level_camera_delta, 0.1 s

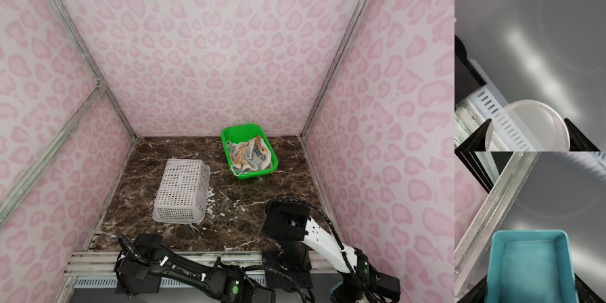R 416 817 -28, 18 86 -48, -89 -7 -45, 75. L 81 811 -22, 28 94 -21, -59 -1 -81, 75. Camera 904, 0 78 63, 100 0 0

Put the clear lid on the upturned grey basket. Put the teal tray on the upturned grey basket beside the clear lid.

R497490527509486504494 L494461516492493488494
